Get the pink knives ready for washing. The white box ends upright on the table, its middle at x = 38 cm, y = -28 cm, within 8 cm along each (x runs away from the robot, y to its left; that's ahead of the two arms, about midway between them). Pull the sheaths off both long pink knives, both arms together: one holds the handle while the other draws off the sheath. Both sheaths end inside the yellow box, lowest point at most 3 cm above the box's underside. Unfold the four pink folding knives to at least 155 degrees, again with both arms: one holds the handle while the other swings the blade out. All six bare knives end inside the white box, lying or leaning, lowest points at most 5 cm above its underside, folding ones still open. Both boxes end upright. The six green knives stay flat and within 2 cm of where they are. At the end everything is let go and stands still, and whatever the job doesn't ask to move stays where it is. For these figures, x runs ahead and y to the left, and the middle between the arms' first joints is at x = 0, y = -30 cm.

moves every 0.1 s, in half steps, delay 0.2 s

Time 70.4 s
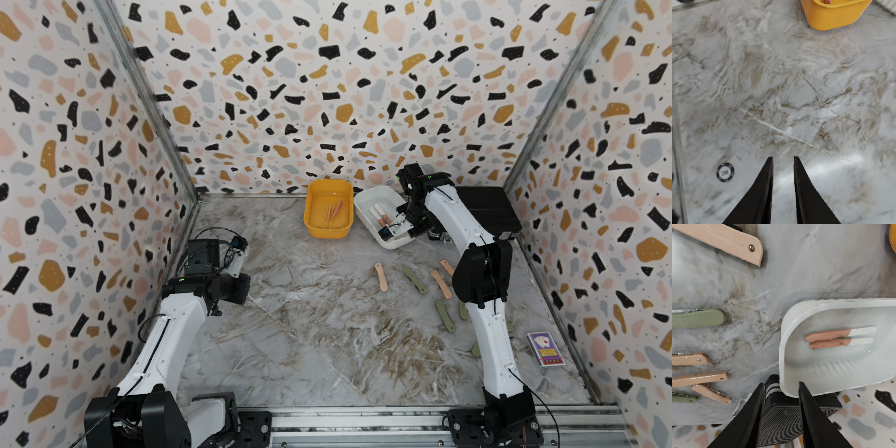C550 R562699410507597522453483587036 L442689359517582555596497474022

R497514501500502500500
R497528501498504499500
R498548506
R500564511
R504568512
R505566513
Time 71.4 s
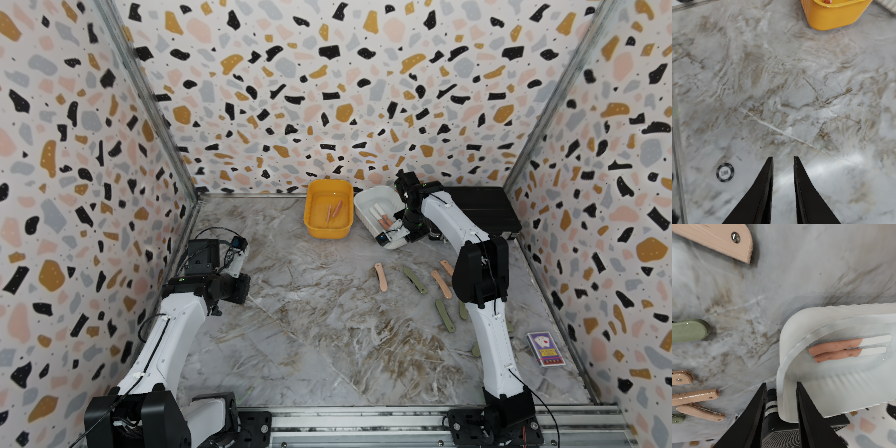C550 R562707411506597523453482587028 L442689359517582555596497474022

R507524503
R507526503
R506524500496502498476
R504524500496502498476
R503522499496502498492
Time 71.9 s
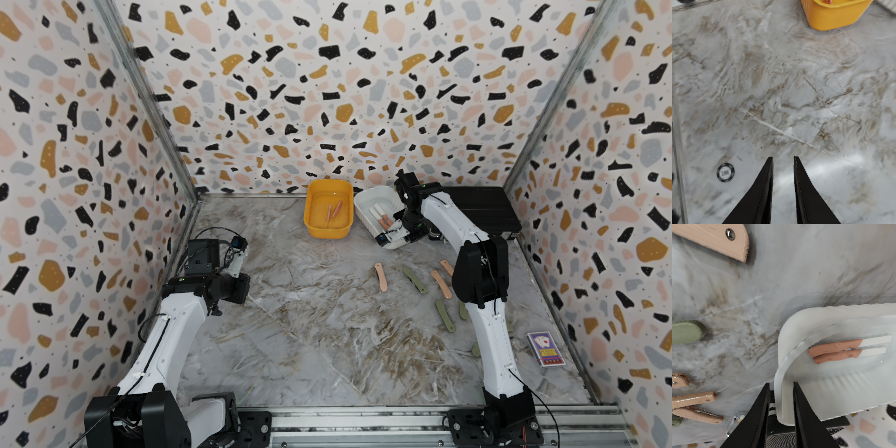C550 R561708411506597523454482587016 L442689359517582555597497474022

R503522499496502498495
R503520499496502498495
R503520499496502498495
R503520499
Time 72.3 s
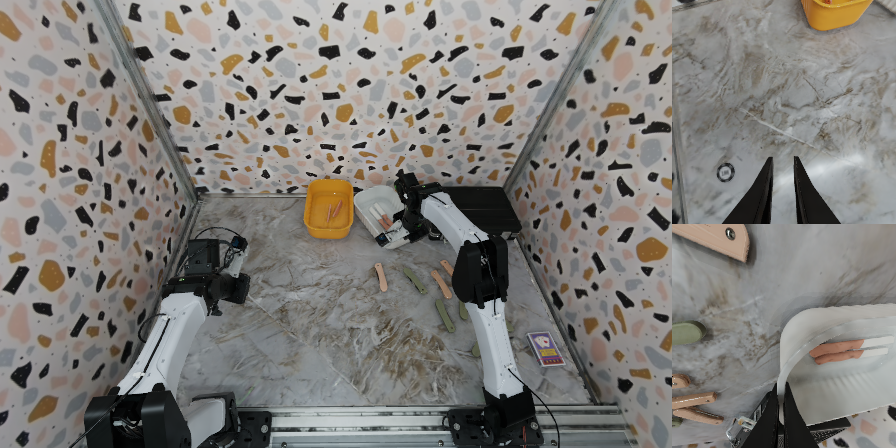C550 R561708411506597523454482587006 L442689359517582555597497474022

R503520499
R503520497
R503520497
R502508494
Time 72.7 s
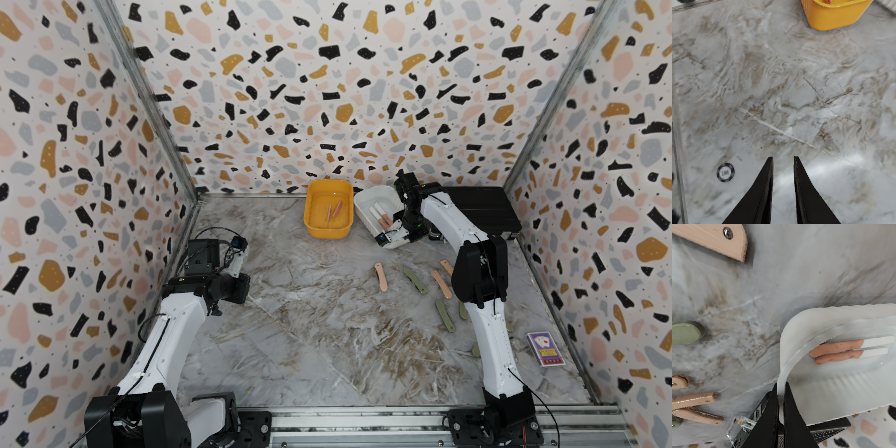C550 R561708412507597523454482587006 L442689359517582555597497474022

R503496493
R509470478
R514442465
R514432439
R517420412498506499495
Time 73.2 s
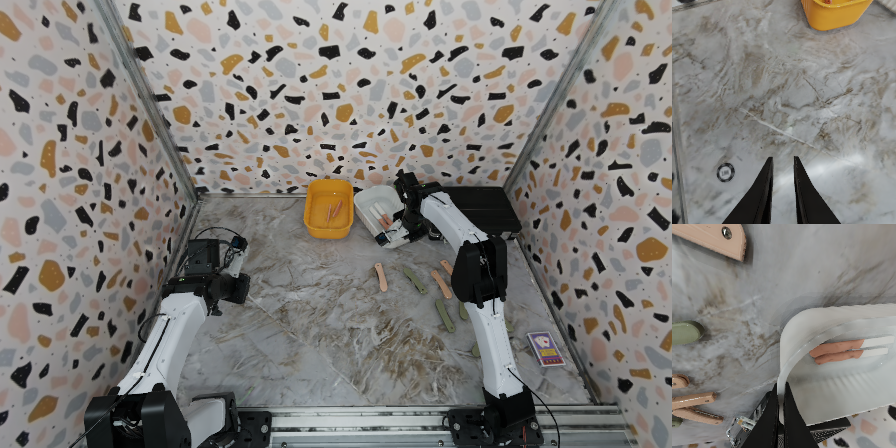C550 R561708412507597523454482587006 L442689359517582555597497474022

R510420392500508500495
R499424396506512502495
R481432404511512505495
R471440406515512506495
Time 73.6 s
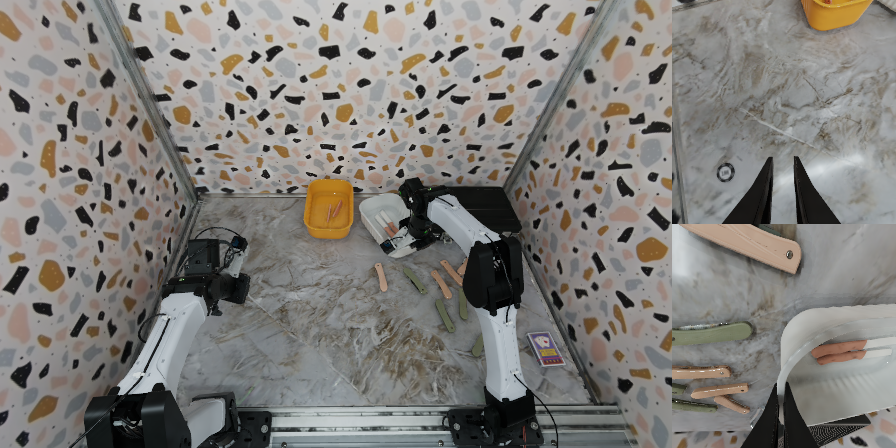C550 R565706401509598517456488589006 L442689359517582555597497474022

R467444407517512505495
R467446407519514506495
R460448412519514506495
R452450416519514506495
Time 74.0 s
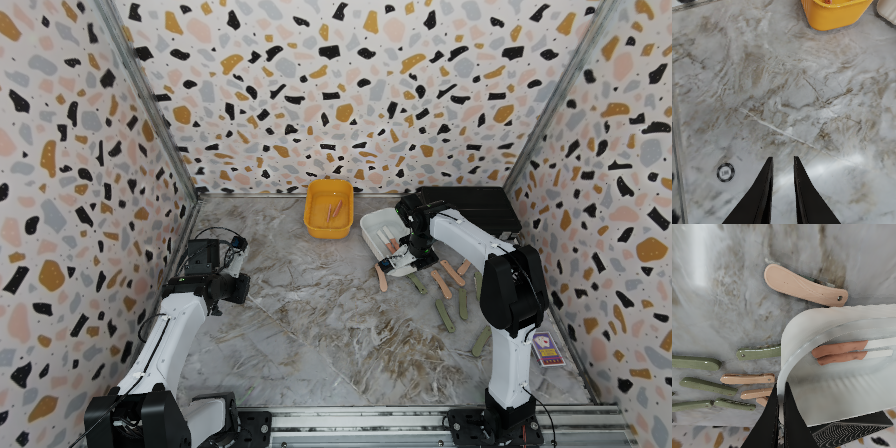C550 R562703380511599513461493592006 L442689359517582555597497474022

R437452427519512506495
R427456431519512506495
R416458446517512505495
R411460453515512506495
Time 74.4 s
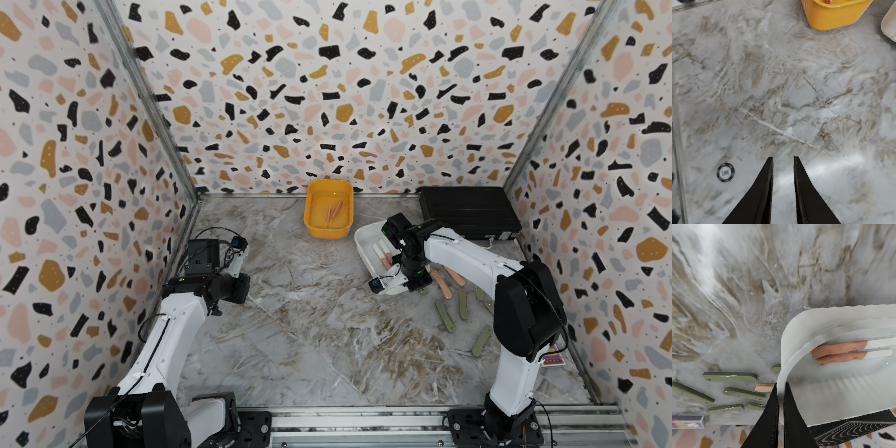C550 R553702365513598514464492593006 L442689359517582555597497474022

R407458469513514505495
R400460481513516505495
R397468488512520503495
R400472485510520502495
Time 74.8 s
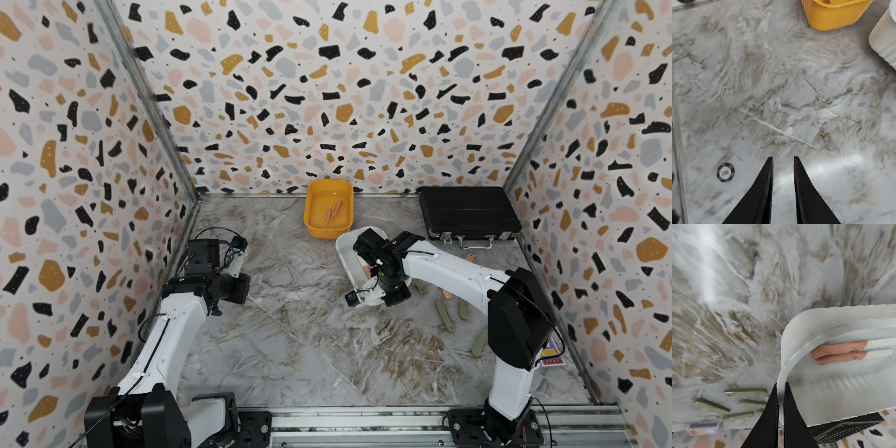C550 R537700356513598517465488593006 L442689359517582555597497474022

R405472483508522501495
R408472482508522501495
R418490484508522501495
R431510483506520500495
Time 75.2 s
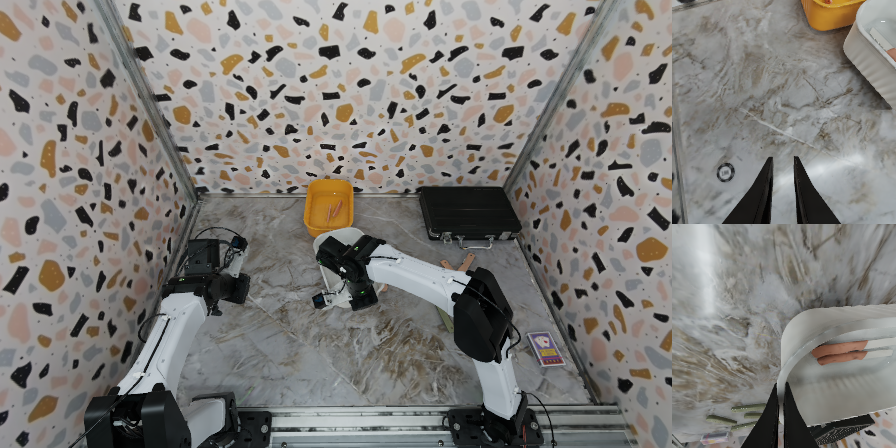C550 R518701354513598518472486595006 L442689359517582555597497474022

R466528488504516500495
R491536496507512499495
R500524504508508501495
R506524502506504502495
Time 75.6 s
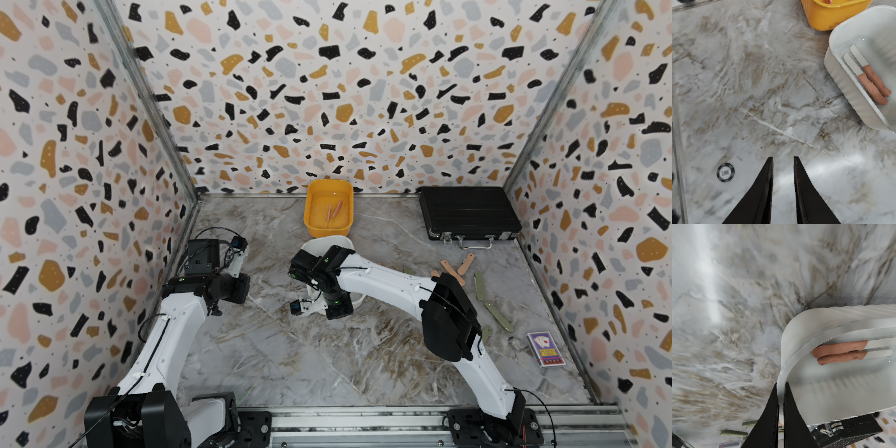C550 R507707351515597517478486597006 L442689359517582555597497474022

R508522501
R508520501
R508520501
R508520501
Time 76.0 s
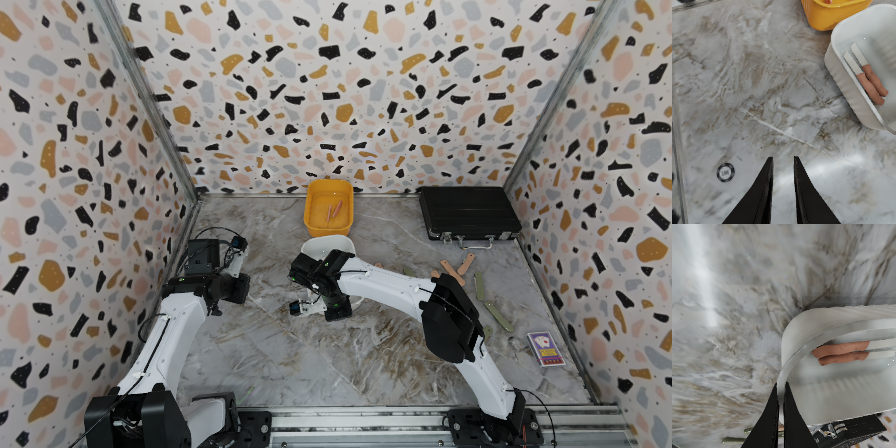C550 R506708351513597519481484597006 L442689359517582555597497474022

R508520501
R508520501
R508520501
R508520501
R504510500502500496525
R500498500502500496525
R500488496502500496537
R500466494501500498520
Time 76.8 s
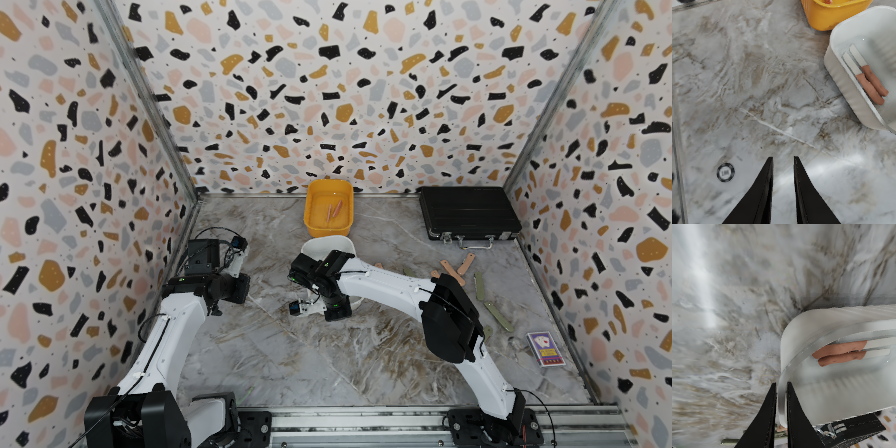C550 R506709351514597520481483597020 L442689359517582555597497474022

R503446493502502501510
R505438489
R514440482504506502500
R521438480504510502500
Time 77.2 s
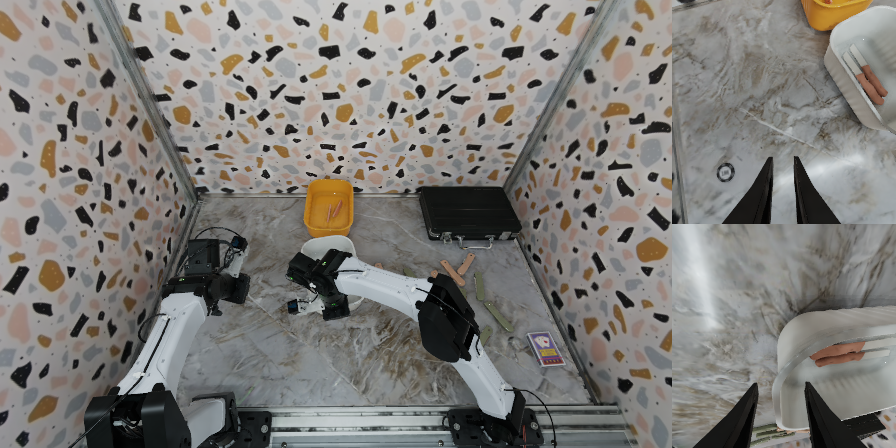C550 R505708352514597520482483597048 L442689359517582555597497474022

R528434479507514505500 L519494497502500494500
R535426478511518511500 L538488492507500488500
R558420478516532519500 L587472483514498471500
R575418481524546527500 L628454477524498458500
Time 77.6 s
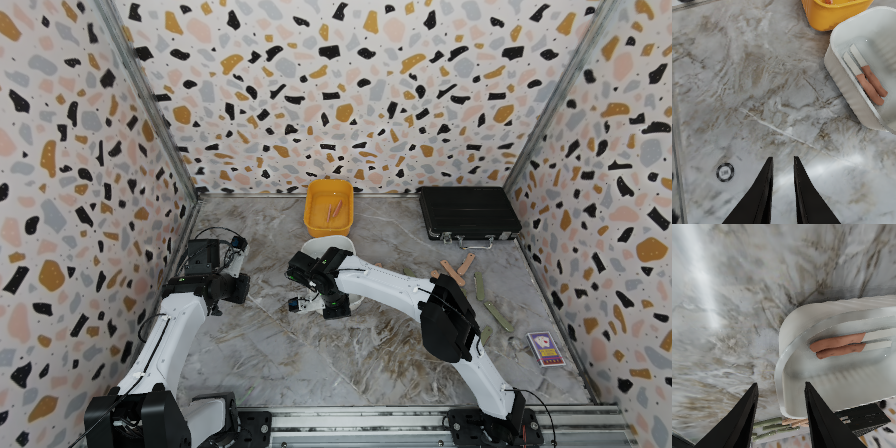C550 R507706350516597519487483598048 L443690359517582555597497475022

R588426491530562538500 L659438476530498443500
R592436503533574546500 L667432477529496434500
R588448518535582553500 L667428482526492426500
R575458528534586555500 L665424487524488421500
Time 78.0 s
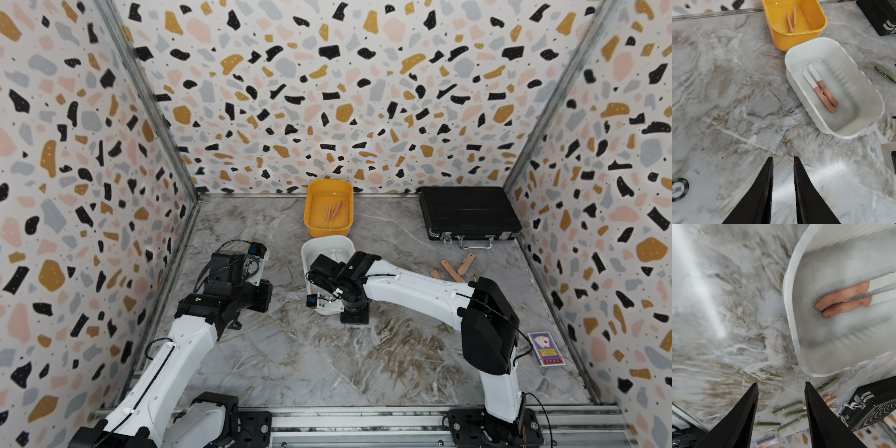C550 R520700345513597523510476597048 L463685353534572561594482469022

R558466537532584559500 L659420491517482416500
R550472542532584560500 L650414497512478412500
R542476552528582563500 L616418506506476421500
R534478559527582565500 L582428512503478434500
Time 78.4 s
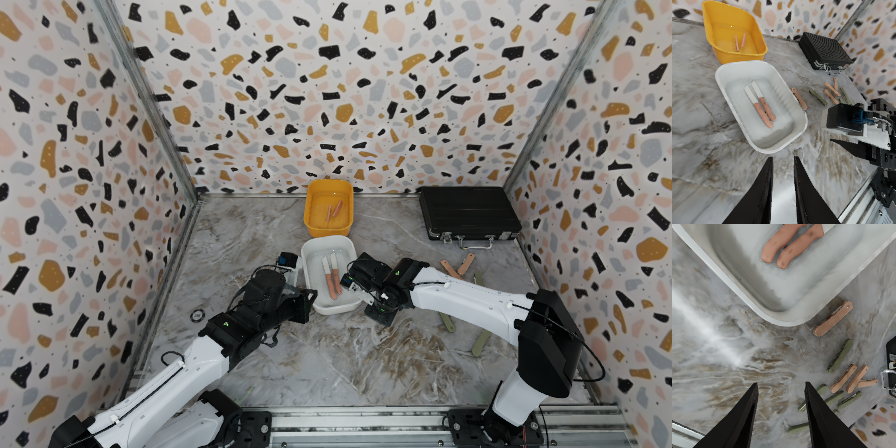C550 R535698346505595530553472580048 L492679347557552564582454464022

R521492576523582566500 L539442516504480454500
R513508585519582566500 L516454515506486470500
R491534591507566551500 L505468509505490483500
R474562595496550535500 L502480505505494489500
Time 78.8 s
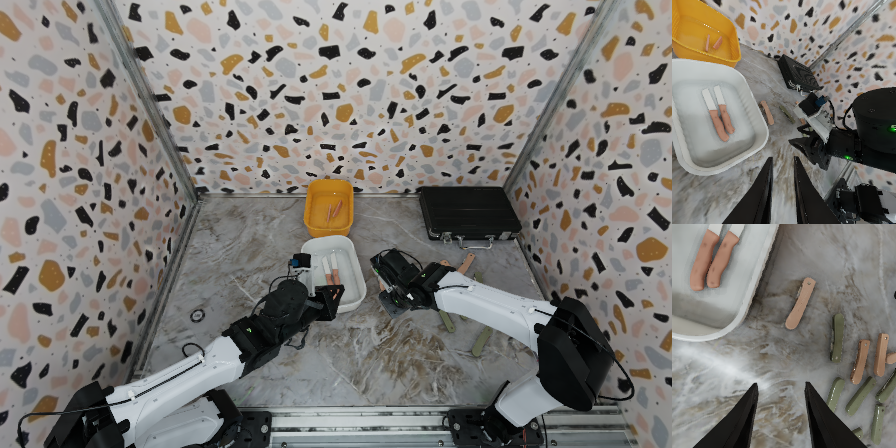C550 R543702354498592539587483546048 L505672347564536568569434470022

R463560574492528519500 L504486502503498493500
R459530559498514514500 L504488502504498495500
R466486540507506514500 L503492499
R475466529512502513500 L503494499
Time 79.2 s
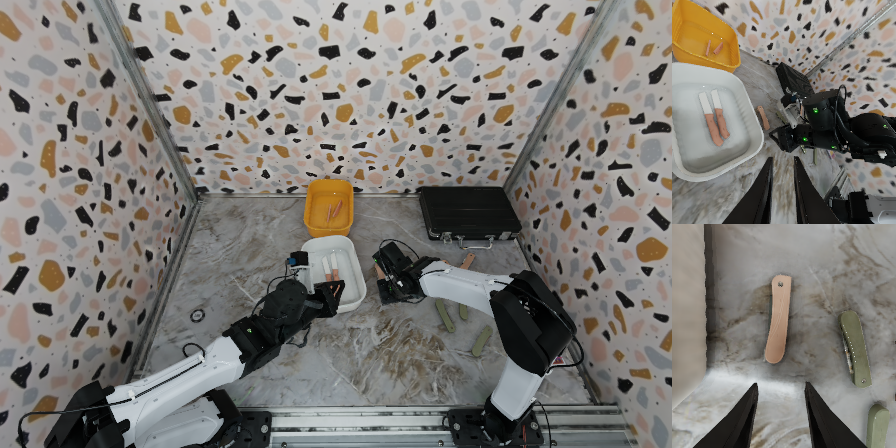C550 R542716365499594533597494522048 L505670348563532570566431472022

R484466519511500511500
R486470514508500507500
R488470513508500507500
R488470513508500507500
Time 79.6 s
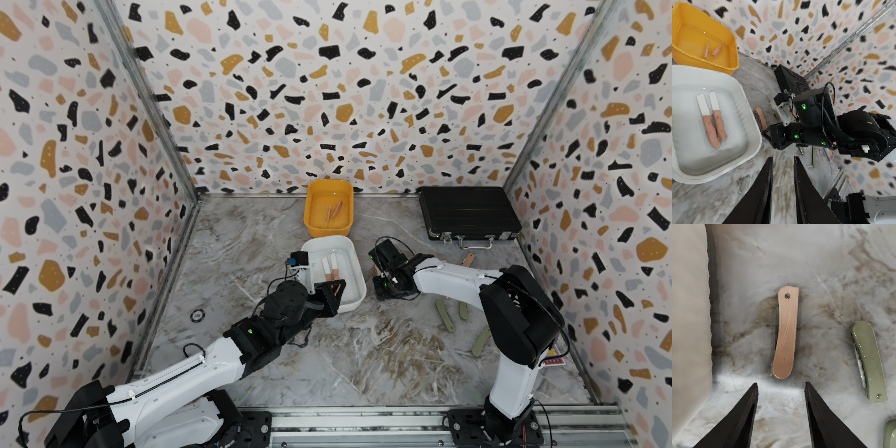C550 R540717368497594533598496521048 L506669348563530571566430471022

R492476510507500505500
R493478508507500505500
R493478506507500505500
R496480505505500504500
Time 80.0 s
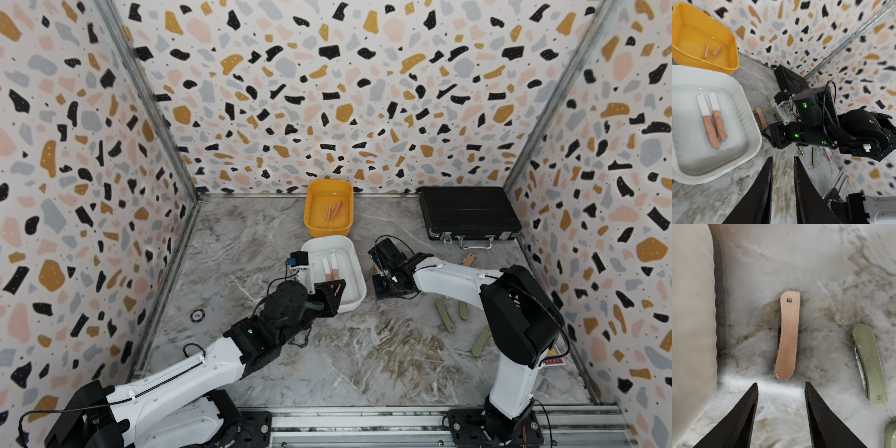C550 R539716368496594534598497521048 L506669348563530571566430471022

R498484504
R499492502
hold
hold
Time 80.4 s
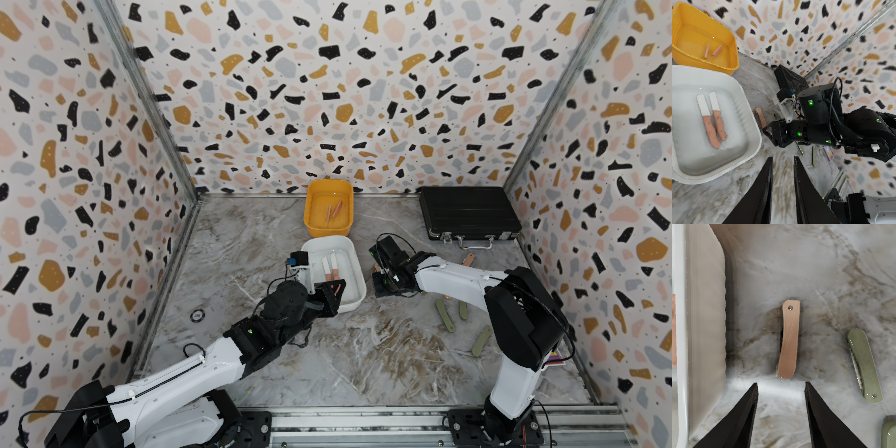C550 R538713369494593536598499520048 L506669348563530571566430471022

hold
R505518504501502498488
R508536507501502498488
R508548507501502498494
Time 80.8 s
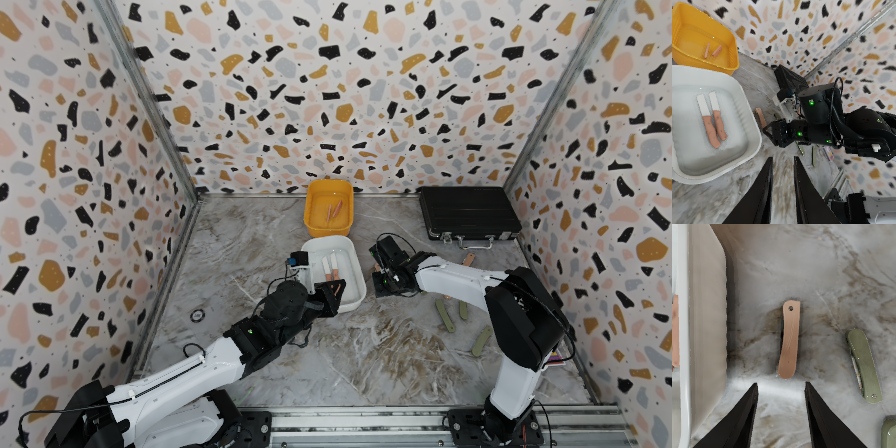C550 R538713369493593536598499520046 L506669348563530571566430471022

R513564501
R516566493494502493500
R515558489492502493500
R515542491492502493500
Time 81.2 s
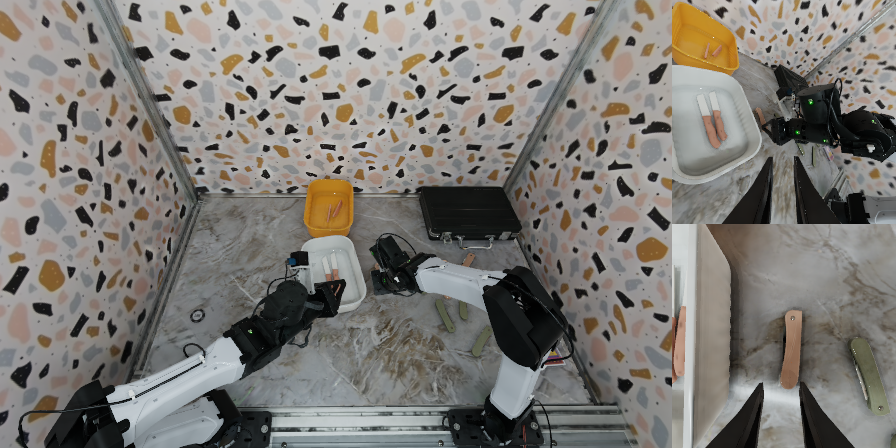C550 R537714372491591540598501520037 L506669348563530571566430471022

R515538489494500493500
R516538487492500493500
R516538487492500493500
R515534489492502493500
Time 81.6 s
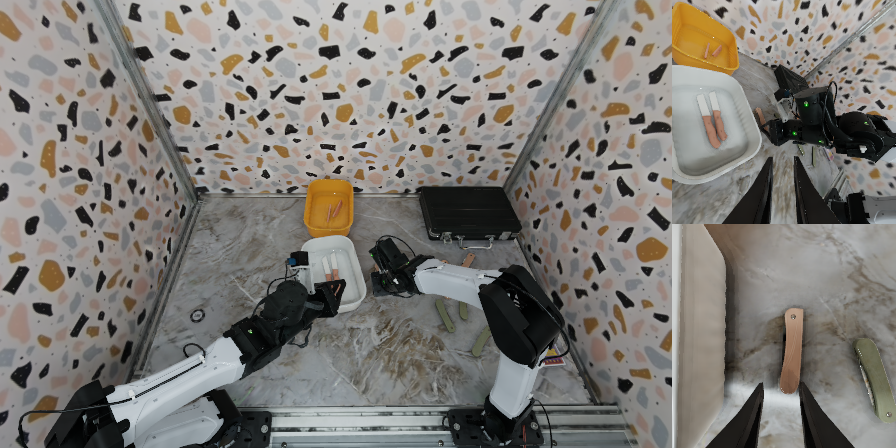C550 R537716372491591540598501520037 L506669348563530571566430471022

R510524491493500495500
R506510496
R503502499
hold
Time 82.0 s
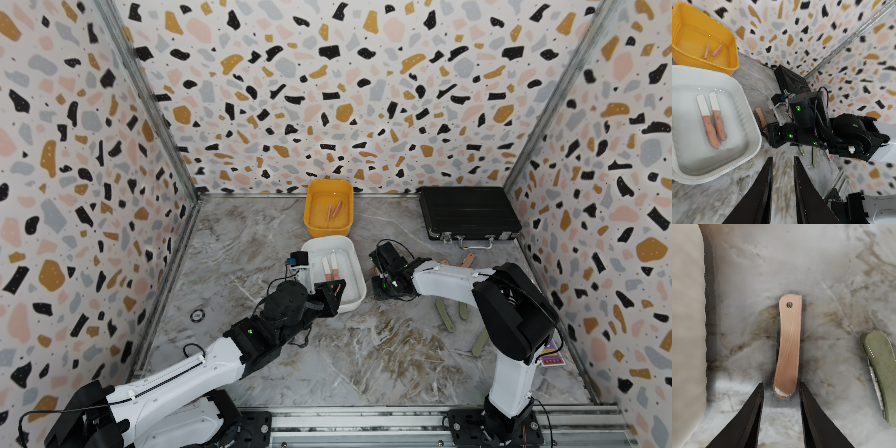C550 R539720370494593537598499519037 L506669348563530571566430471022

hold
hold
R501500498500500500463
R501500498500500500463
R501500498500500500479
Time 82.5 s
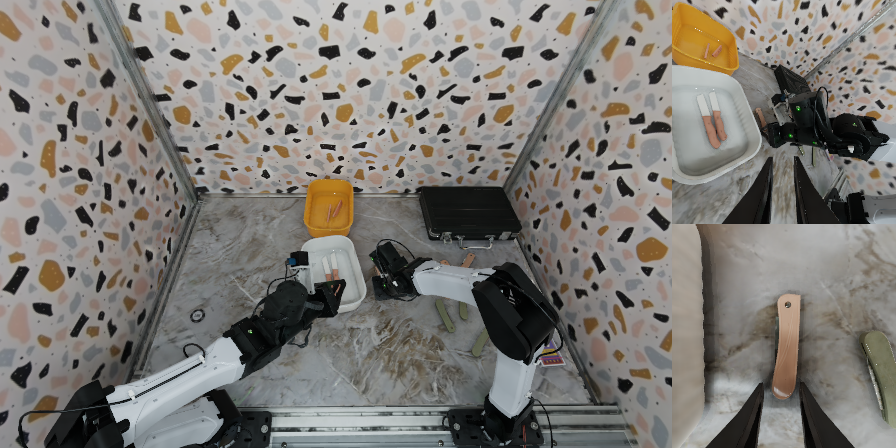C550 R539721370494593537598499519029 L506669348563530571566430471022

R501500498500500500479
R501500498500500500479
R501482498
R499464497
R487418484511492515490
R475372472521484528490
R456342460538472550490
R436338455550462563490
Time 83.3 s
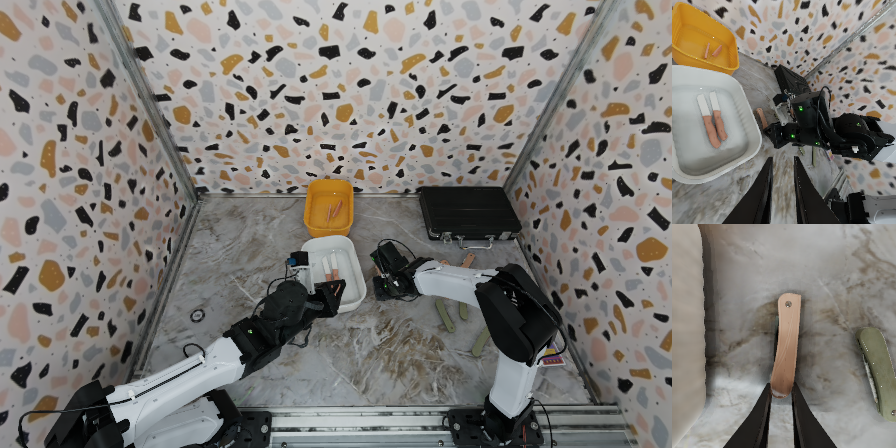C550 R540718369492592537598500520022 L506669348563530571566430471022

R419362443555450568490
R405376442558442569490
R394386442562438566490 L509504510
R390384440564436565490 L520508521
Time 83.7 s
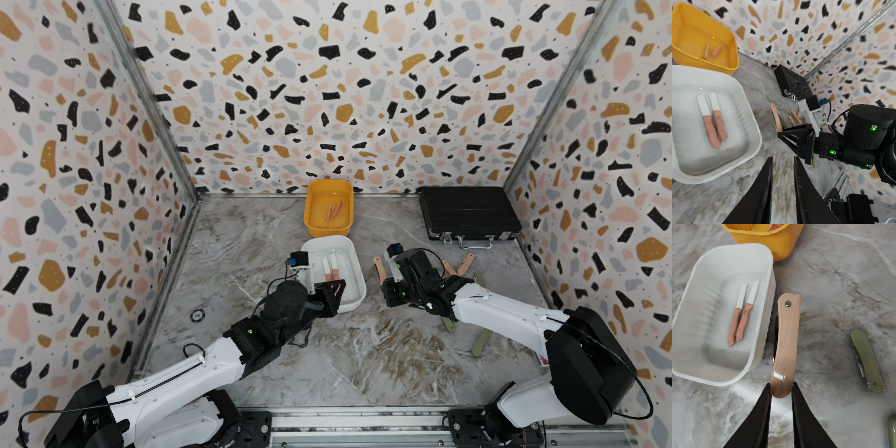C550 R535700359463578551591519537022 L506669348563530571566430471022

R404392454558446554490 L528512533
R422398468550458546490 L532506539
R444408488540472536490 L525492530504500495500
R461420495530482527490 L516482519507500492500
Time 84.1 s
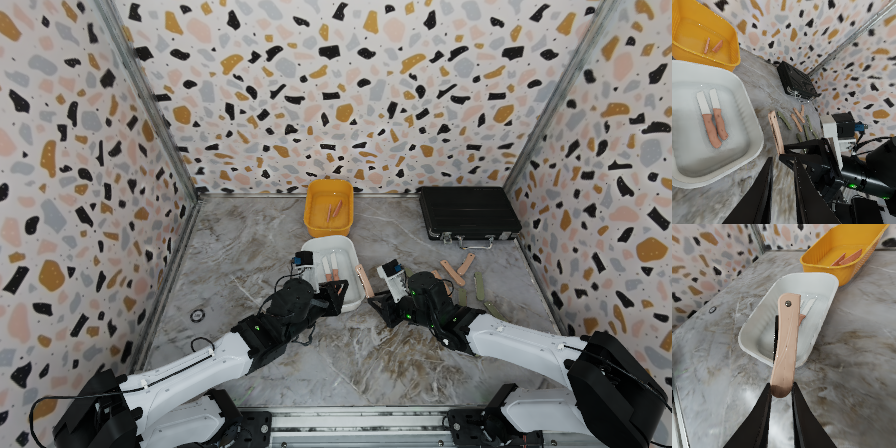C550 R525694349434556550572528563022 L508673350562534570568432473022

R472432499522488520490 L507480514507500492500
R479446498517492516490 L504484510505500493500
R482452497514492514490 L503490510
R483456495512492513490 L501492509
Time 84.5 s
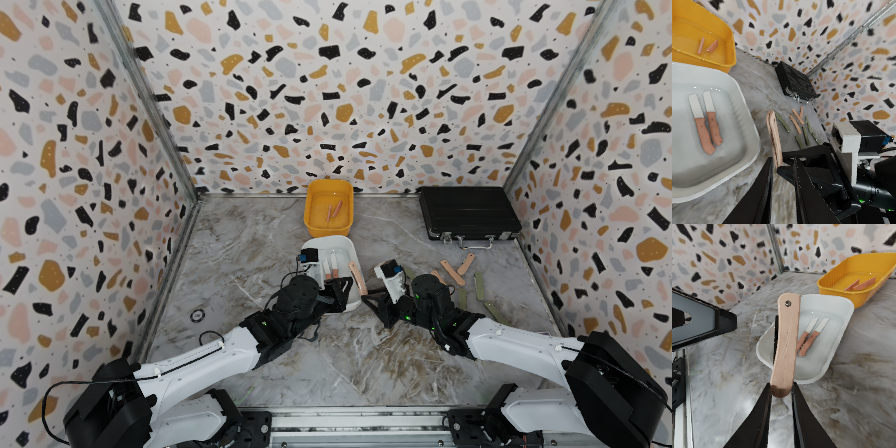C550 R521690349427546550566528570022 L510673352563533570567431472022

R486462497511494511490 L501494509
R491472496508496507490 L501496509
R496484500 L500496504
R499494502
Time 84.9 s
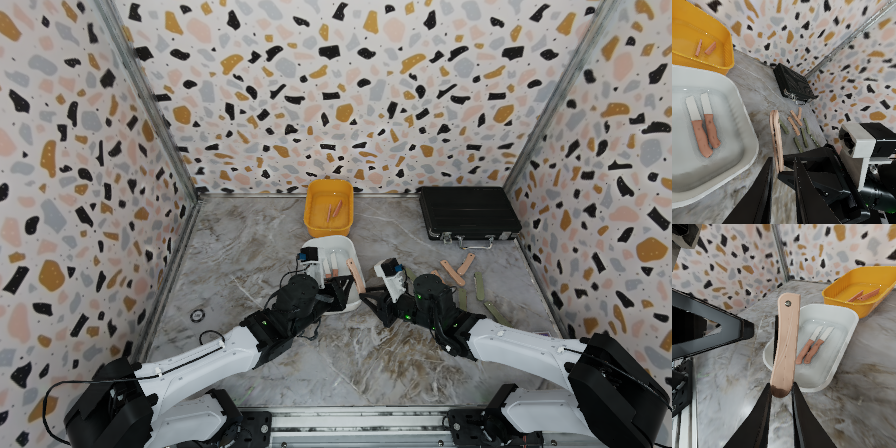C550 R519685349423540550562527573022 L511672352564531571566430471022

hold
hold
hold
hold
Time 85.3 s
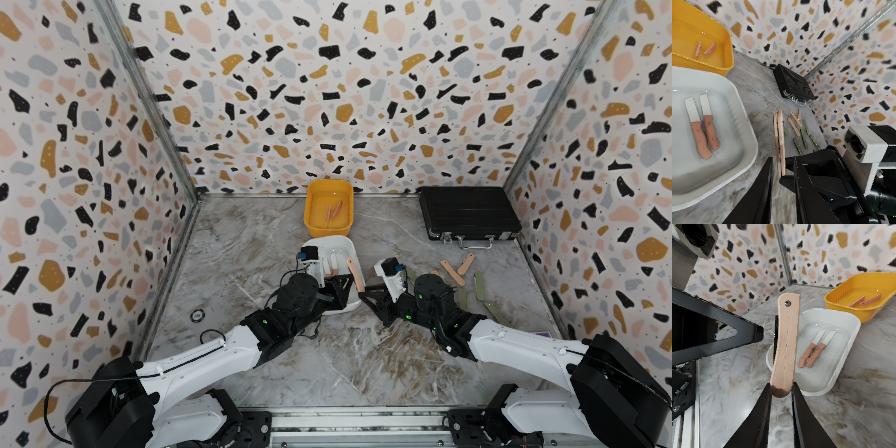C550 R518684348422538550561527575022 L511671353564530571565430471022

L500504506497500501500
L501508513496500500500
L505512519
L510518517495502502500
L509514510
L507506505
hold
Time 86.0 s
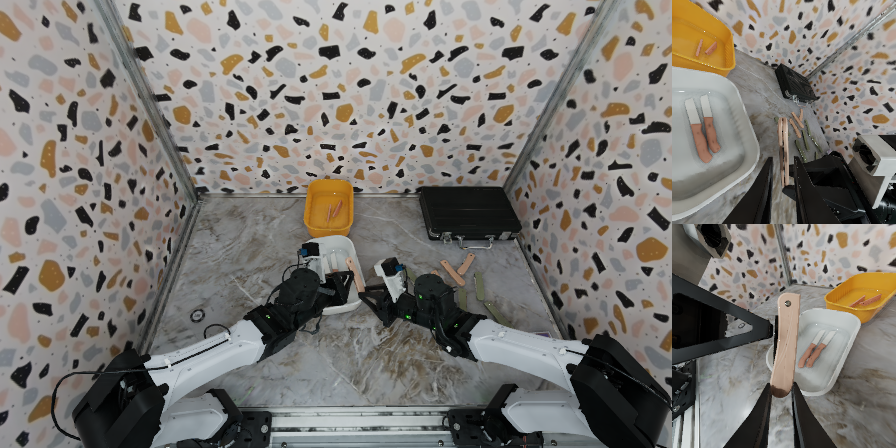C550 R518684348422538550561527575022 L511673356563532570566430472022

hold
hold
hold
hold
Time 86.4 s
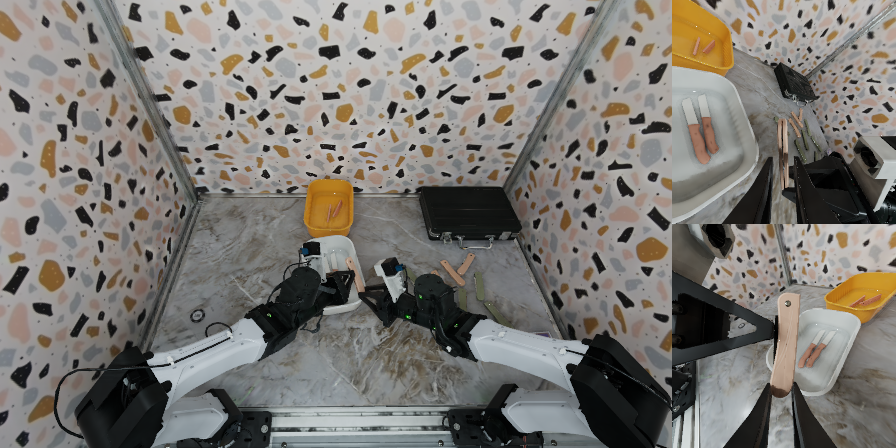C550 R518684348422538550561527575021 L512673356564532570565430472022

hold
hold
hold
L498500499500500500486
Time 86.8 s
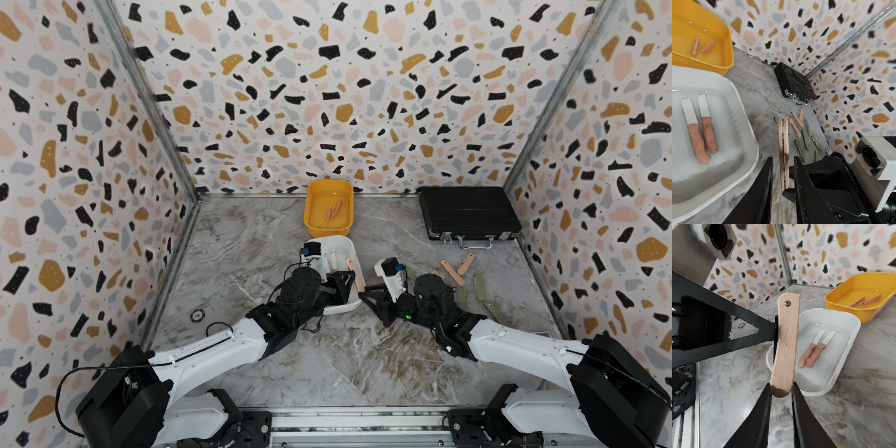C550 R518684348422538550561527575021 L512673356564532570566430472022

L498500499500500500486
L499502502500500500493
L502502505
L503502503
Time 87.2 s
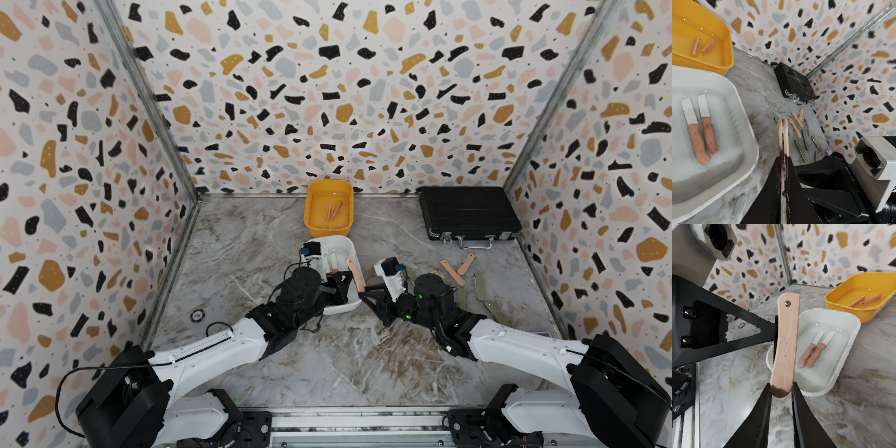C550 R518684348422538550561527574021 L512673356564532570566430472006

L503502503
L502498501500500500495
L502498501500500500495
hold
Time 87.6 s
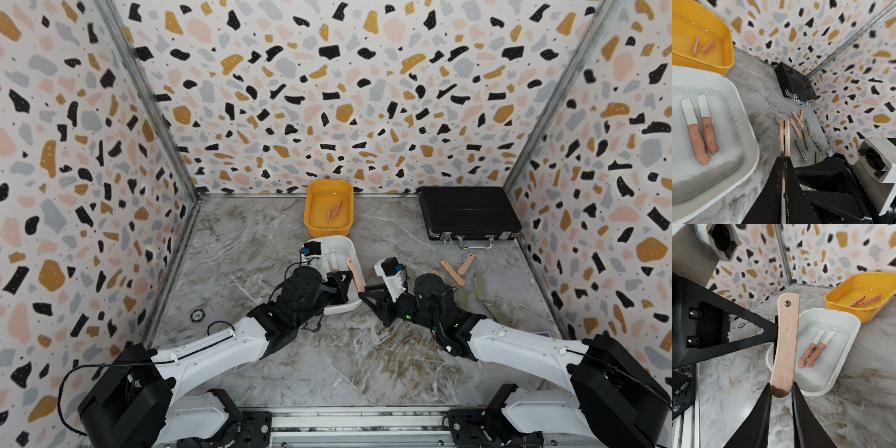C550 R518684348422538550561527574021 L512673357564532569565430472003

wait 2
R501502498503496497490 L498502495497504501500
R503504497508492497490 L496502490495508502500
R505510493518482492490 L490502477489514506500
R508514490528474490490 L486504466483520510500
R510522487540460486490 L478510448474530515500
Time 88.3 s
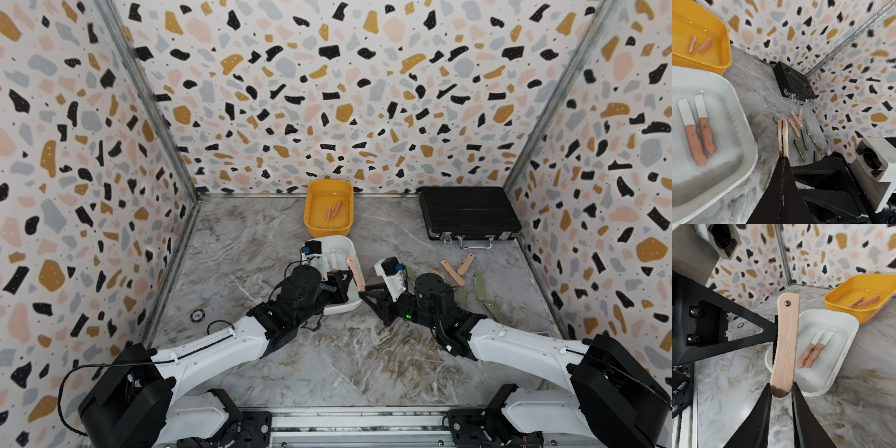C550 R519684349422538550561525575021 L512673357566533568565429471001

R513532484549452481490 L477518434466540521500
R512534481557444478490 L474524425460546523500
R512534477562440476490 L471528417457550526500
R507534473563438472490 L470532410455552527500
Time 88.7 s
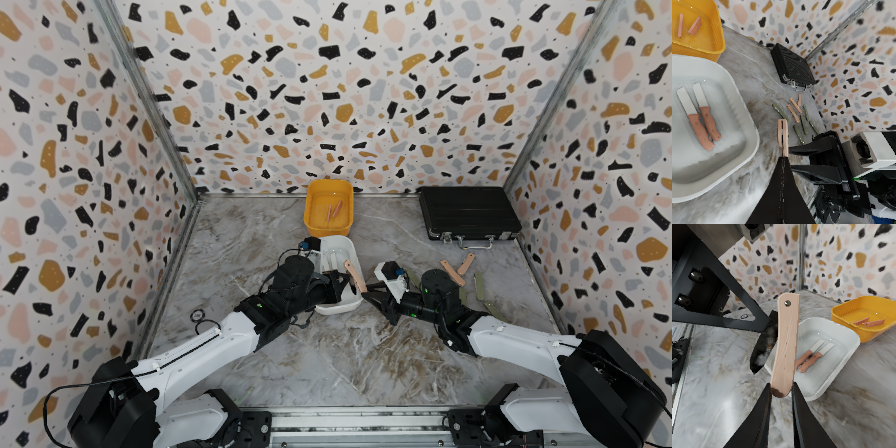C550 R520685350417535543548505588021 L510672352571543556565431470001

R503532471564436470490 L469536405455554527500
R499530471564436470490 L469540407453552526500
R496530468563436467490 L469546407452552528500
R488530461562434465490 L468550403449554529500
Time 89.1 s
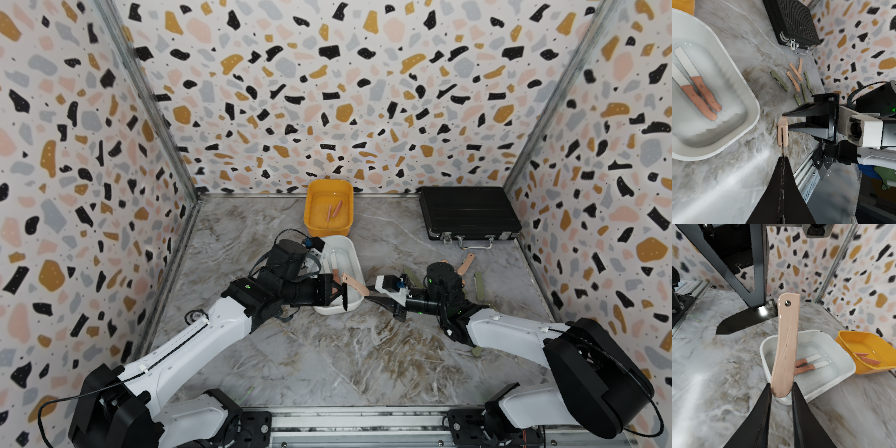C550 R522687350411533531522471593021 L506673344575559530566433467001

R485526457563434463490 L466552398449554529500
R477524450561434462490 L464554397449554529500
R474522442558432463490 L464556397449554529500
R471520439550438467490 L466552402452548528500
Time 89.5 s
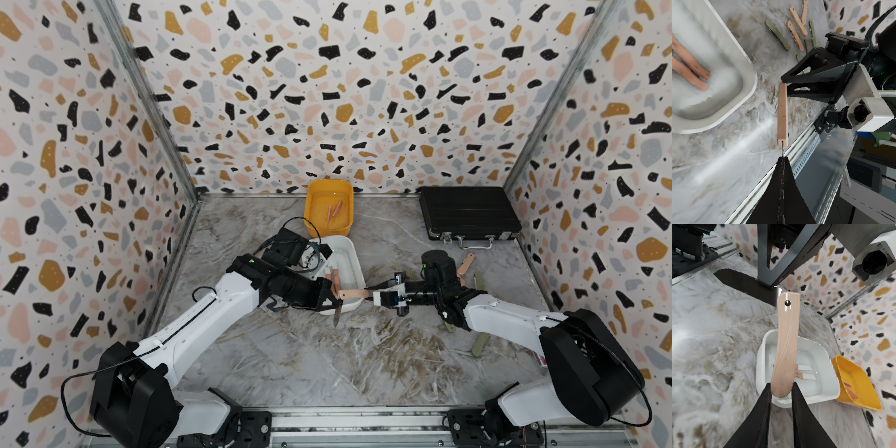C550 R522689351411540521495443582021 L503676336572570504566434464001

R470516440543444470490 L468546414457544526500
R476512447529456477490 L472534430468532519500
R482508454518466483490 L477526445476524516500
R488508461506476491490 L481516458482516512500
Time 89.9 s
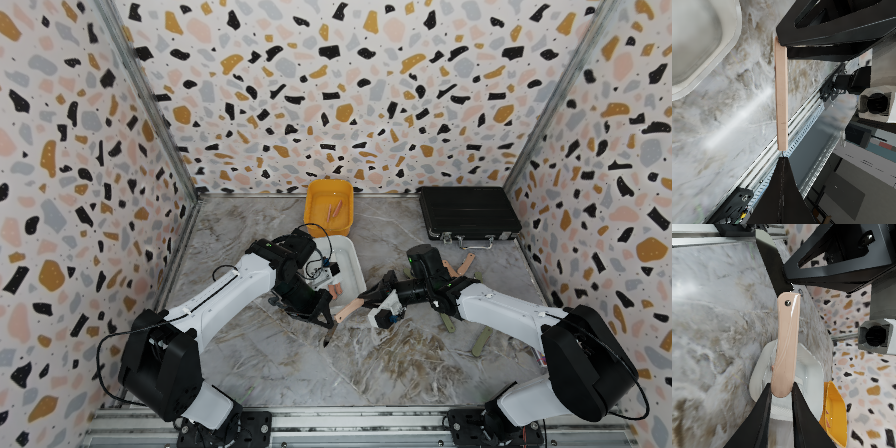C550 R519690348415552512462426556021 L499682327560575474565434462001

R495508465497484497490 L485510468487510510500
R496508468492488499490 L486508471490508509500
R498508469489488500490 L487506473490506509500
R498508469489488500490 L487506473491506507500
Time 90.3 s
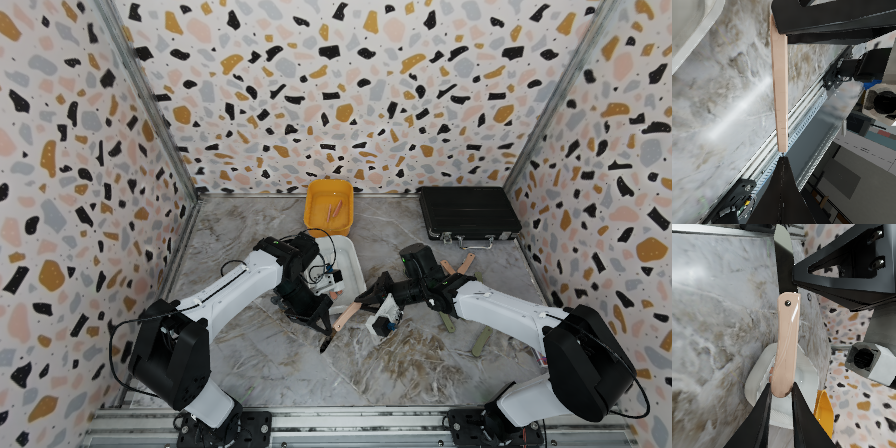C550 R517690346418557510452423543021 L498685323555575465564434461001

R498508469489490500490 L487506473491506507500
R497508471488490502490 L488506476491506507500
R499508476489492500490 L489506480493504506500
R503508482491496501490 L490506487494502504500
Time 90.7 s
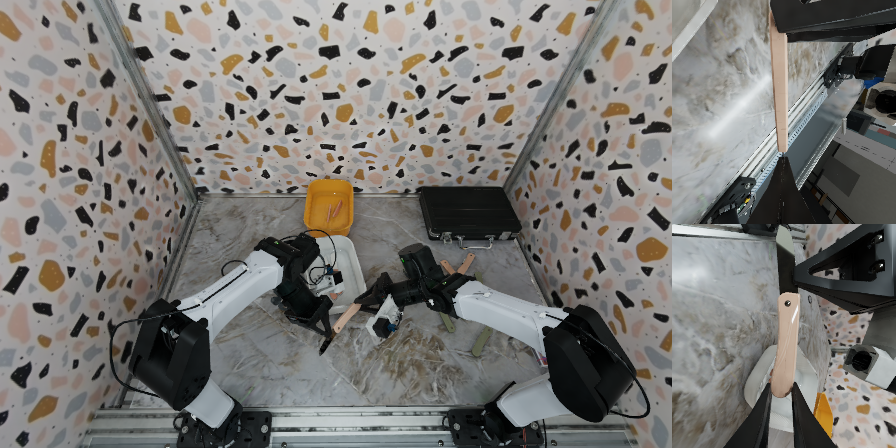C550 R516690345418557508451423541021 L498685322554575463564434461001

R503508488494498500490 L492506493
R503508493 L493506495
R502508494 L495506496
R503506497 L494506498
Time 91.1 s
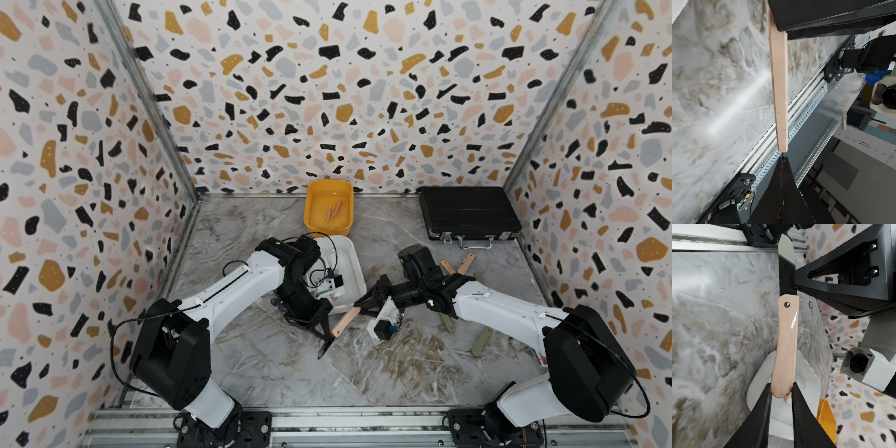C550 R516690343418556504450424542021 L497685320553575460564434460001

R503506499 L496504498
R503506499 L496502498
R502506501
R502504501
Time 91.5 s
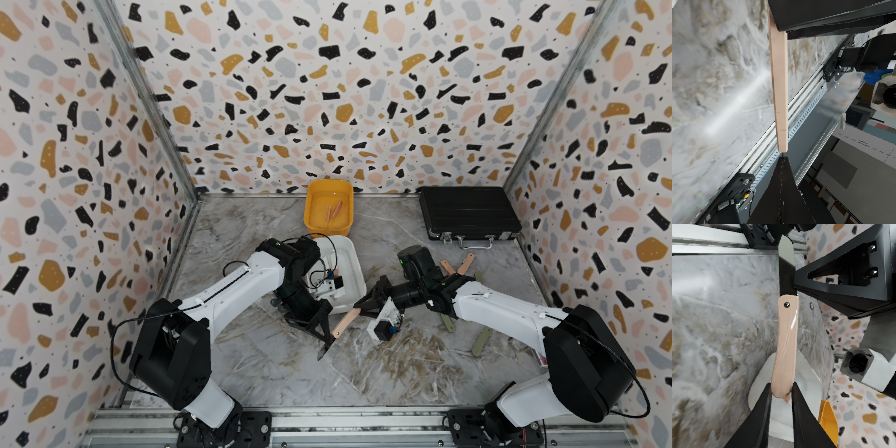C550 R516690342418557503450425543021 L497685320553574459564433461001

R502504501
R502504501
R503502503
R503502503
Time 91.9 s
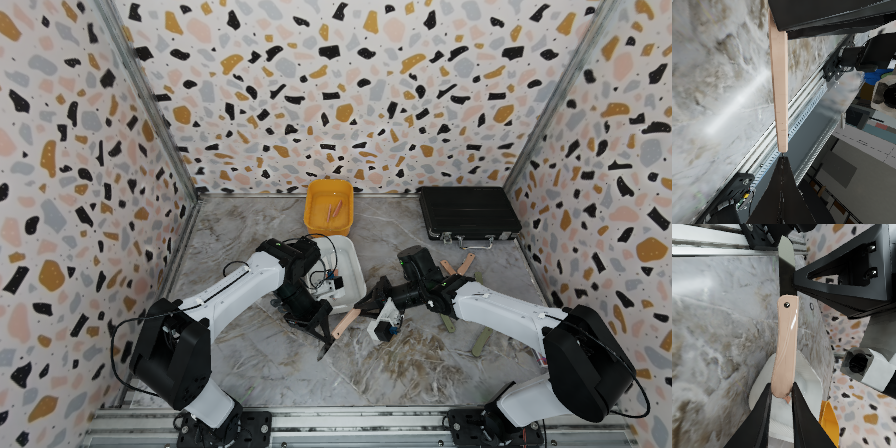C550 R516691342417556503450425543021 L497685319553574459564433461001

R503502503
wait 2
L499500502501498503522
L499500502501498503522
L501500503500500500515
R497494507 L510494502501500492500
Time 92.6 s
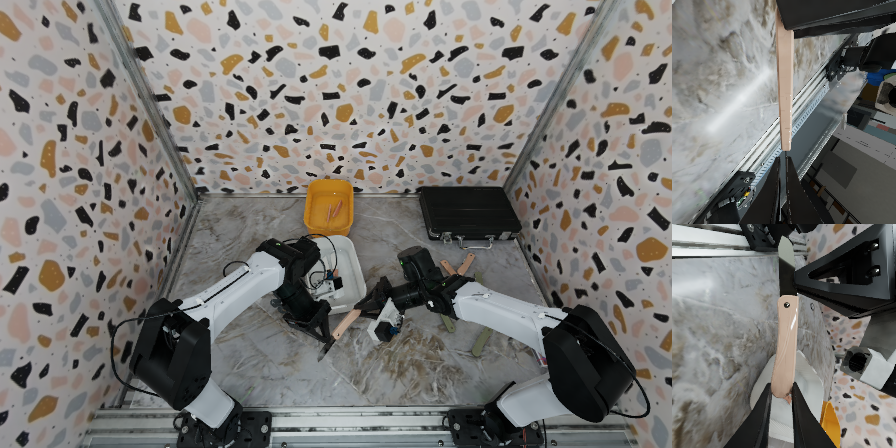C550 R517691341418557502449426544021 L496686319550576459566436461014

R496492509 L514492502500500489500
R496492509 L514492502500502489500
R496494509 L505478509500502489500
R494492509 L495466517501502492500
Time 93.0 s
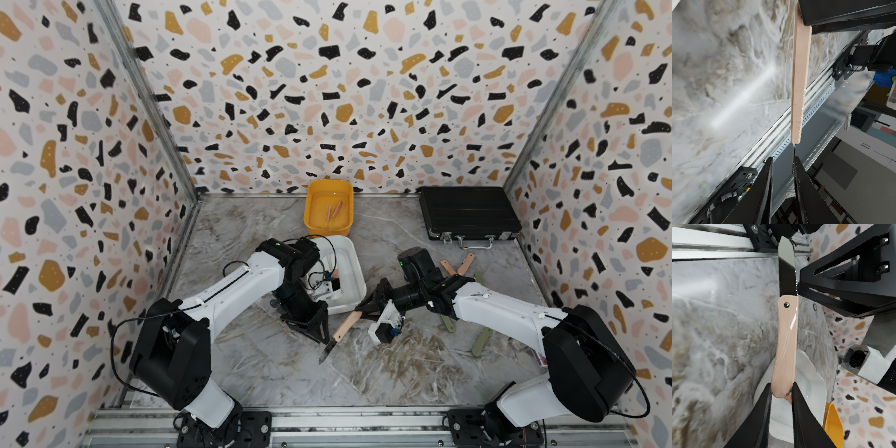C550 R517692341418558501449426544021 L495686319549577460568437462022

R495494507 L486456524503500493500
R498496506 L480450522502498494500
R500498506 L482446518512480486500
R500498504 L485440520524464478500
